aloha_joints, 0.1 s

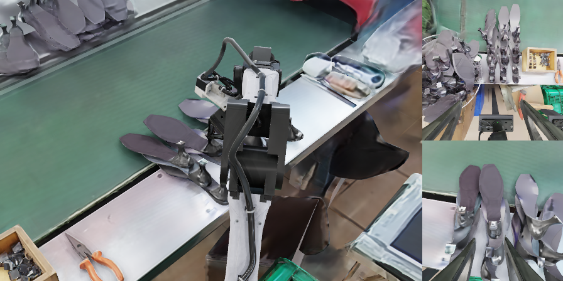R joints -51 129 110 -52 -29 -55, 383 -575 120, 56 8 -82, 15 -99 1, 44. L joints 13 77 100 -85 7 11, 273 272 339, 49 -1 -87, 1 -100 2, 92. Camera -192 16 878, 51 -51 -69, -69 -72 1
[0.223, 1.338, 1.738, -1.478, 0.125, 0.183, 1.00, -0.891, 2.252, 1.926, -0.915, -0.502, -0.960, 0.48]

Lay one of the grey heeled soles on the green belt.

[0.223, 1.338, 1.738, -1.478, 0.125, 0.183, 1.00, -0.901, 2.288, 1.990, -0.908, -0.537, -0.969, 0.47]
